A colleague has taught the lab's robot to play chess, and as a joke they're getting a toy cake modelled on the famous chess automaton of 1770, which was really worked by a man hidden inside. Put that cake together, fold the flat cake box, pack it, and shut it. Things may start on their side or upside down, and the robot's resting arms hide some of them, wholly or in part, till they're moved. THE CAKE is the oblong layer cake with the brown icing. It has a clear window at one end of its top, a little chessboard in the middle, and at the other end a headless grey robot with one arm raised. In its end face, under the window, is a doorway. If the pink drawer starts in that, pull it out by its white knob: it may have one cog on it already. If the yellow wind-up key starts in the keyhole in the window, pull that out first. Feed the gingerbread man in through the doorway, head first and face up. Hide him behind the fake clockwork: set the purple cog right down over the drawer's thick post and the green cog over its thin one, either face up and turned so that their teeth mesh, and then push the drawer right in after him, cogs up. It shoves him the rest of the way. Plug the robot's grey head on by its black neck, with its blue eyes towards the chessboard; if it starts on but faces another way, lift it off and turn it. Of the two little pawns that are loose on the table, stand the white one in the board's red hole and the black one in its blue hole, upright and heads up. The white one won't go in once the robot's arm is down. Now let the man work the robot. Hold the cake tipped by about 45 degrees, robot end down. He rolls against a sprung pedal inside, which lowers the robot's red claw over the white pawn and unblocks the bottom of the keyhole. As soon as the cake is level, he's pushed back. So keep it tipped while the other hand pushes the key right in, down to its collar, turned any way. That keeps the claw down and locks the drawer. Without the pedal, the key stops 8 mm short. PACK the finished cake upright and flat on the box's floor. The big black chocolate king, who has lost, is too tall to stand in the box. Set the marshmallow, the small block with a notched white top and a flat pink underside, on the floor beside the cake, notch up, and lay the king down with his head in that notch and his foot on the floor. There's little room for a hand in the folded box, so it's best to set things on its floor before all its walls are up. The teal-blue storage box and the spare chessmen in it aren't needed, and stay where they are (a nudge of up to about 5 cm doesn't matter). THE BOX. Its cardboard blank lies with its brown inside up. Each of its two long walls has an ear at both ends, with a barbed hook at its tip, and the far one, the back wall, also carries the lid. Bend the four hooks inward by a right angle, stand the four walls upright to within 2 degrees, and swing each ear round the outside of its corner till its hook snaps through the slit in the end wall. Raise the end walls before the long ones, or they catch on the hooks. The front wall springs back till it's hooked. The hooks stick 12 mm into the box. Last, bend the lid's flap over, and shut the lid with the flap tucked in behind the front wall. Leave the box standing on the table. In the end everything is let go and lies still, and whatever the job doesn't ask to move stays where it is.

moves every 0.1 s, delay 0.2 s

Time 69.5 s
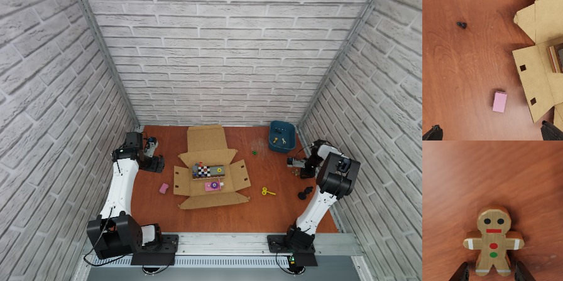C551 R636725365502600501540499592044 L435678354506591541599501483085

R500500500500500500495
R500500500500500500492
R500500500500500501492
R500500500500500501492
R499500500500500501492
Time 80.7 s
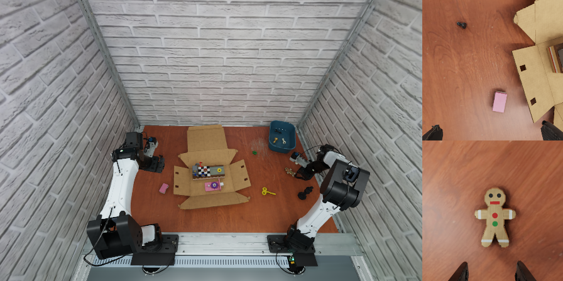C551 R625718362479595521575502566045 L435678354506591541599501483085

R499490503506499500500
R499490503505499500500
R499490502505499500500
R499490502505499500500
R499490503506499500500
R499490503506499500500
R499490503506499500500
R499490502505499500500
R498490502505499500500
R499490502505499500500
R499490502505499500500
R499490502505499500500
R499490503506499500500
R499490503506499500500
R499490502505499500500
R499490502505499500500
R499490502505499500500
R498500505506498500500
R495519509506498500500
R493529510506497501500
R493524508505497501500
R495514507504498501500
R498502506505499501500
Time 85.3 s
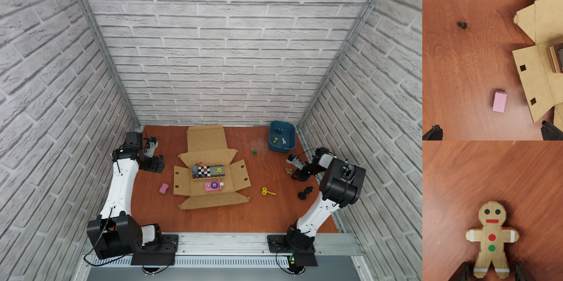C551 R624725365478594525574499568044 L435678354506591541599501483085

R501499499500500499492
R501499499500500499492
R501499499500500499492
R501499499500500499492
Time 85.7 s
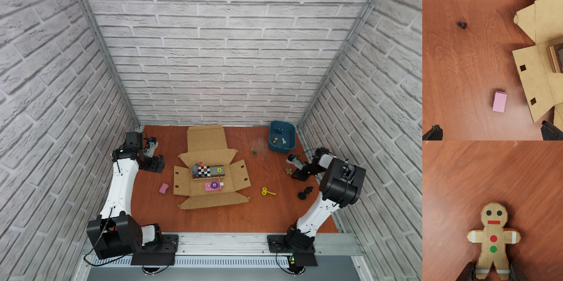C551 R623725365477594526574499568034 L435678354506591541599501483085

R502499499500500499492
R502499499500500499495
R502499499500500499495
R502499499500500499506
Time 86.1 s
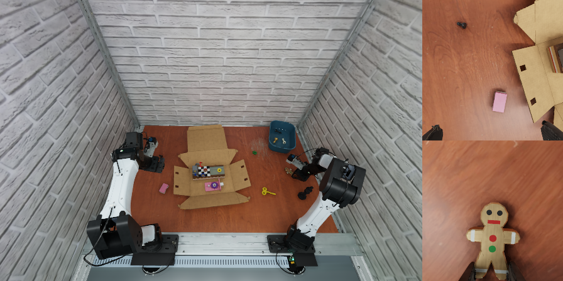C551 R623725365477594526574500568031 L435678354506591541599501483085

hold
hold
hold
hold
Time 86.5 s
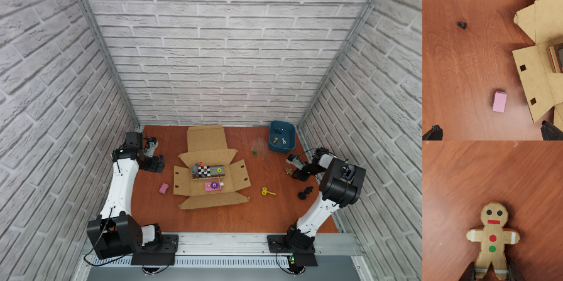C551 R623725365477594526573499568031 L435678354506591541599501483085

hold
R501491499
R501483499
R499475500
R496467502501499499500
R484460507503494499500
R472455510503490499500
R460460509503487500500
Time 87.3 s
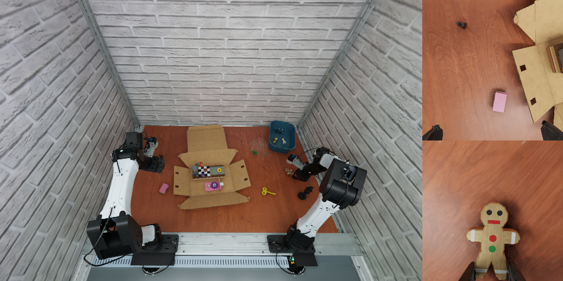C551 R623722363477595523573501568031 L435678354506591541599501483085

R455466507502486501500
R457472505501486501500
R457475506501486501500
R457476507502486501500
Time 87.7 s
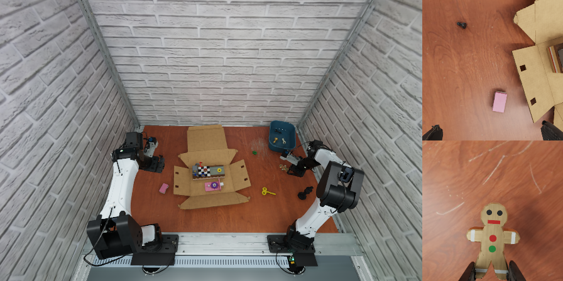C551 R609713365474595519561500579031 L435678354506591541599501483085

R457476507503487501500
R457476507503486501500
R456477508503486501500
R456478509504486501500
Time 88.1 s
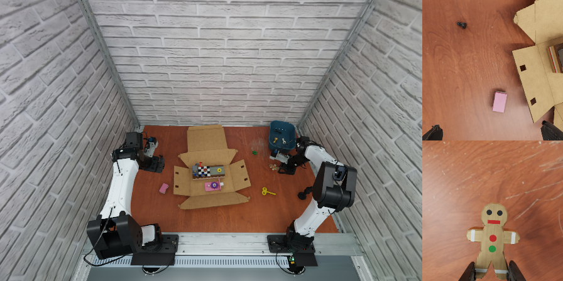C551 R596710365471595514549502587031 L435678354506591541599501483085

R455481508503486501500
R455484507502487501500
R455485508502487501500
R455490508501487501500
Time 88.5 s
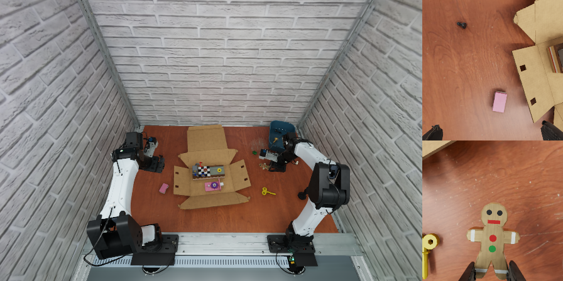C551 R582707367469595510534501594031 L435678354506591541599501483085

R455495507500487501500
R456499506499487501500
R455500505499487501500
R454500506499486501500
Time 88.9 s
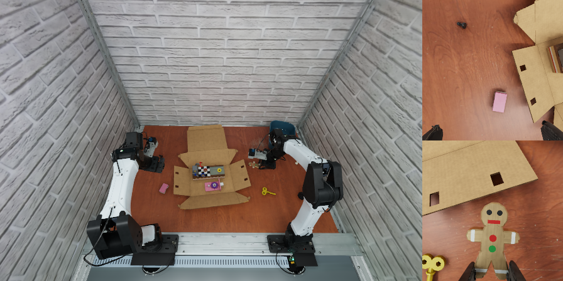C551 R567705368468594507518499598031 L435678354506591541599501483085

R454501507499486501500
R455504506499486501500
R458507505499487501500
R467506503499490501500
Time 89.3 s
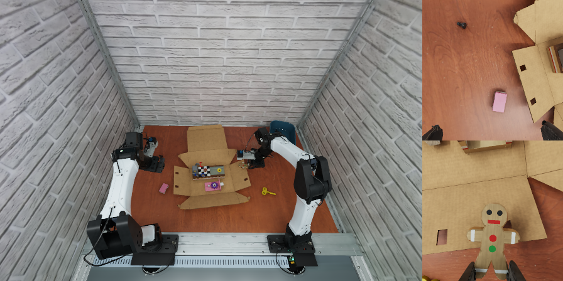C551 R553706369467594501502500600031 L435678354506591541599501483085

R473507503499492501500
R478507504500493502500
R479507505500494502500
R483505504500495502500
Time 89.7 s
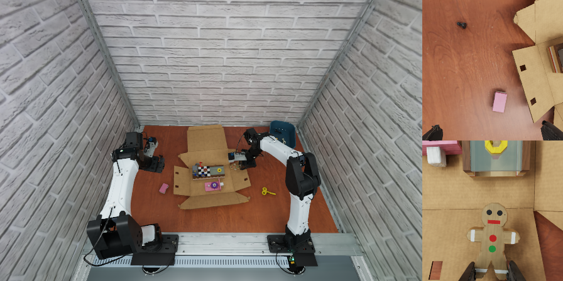C551 R543709369468595496491501600031 L435678354506591541599501483085

R486505505501497502500
R489505506
R490506506
R491509505
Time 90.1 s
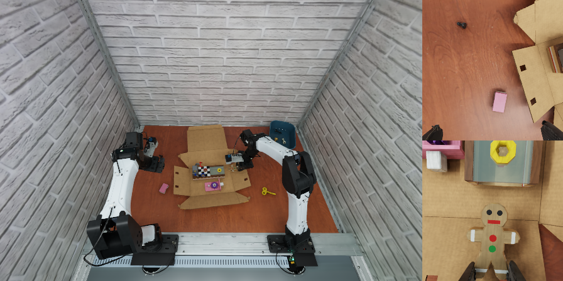C551 R541712369468595494487502599031 L435678354506591541599501483085

R491511503
R492513501
R492512500
R493509499
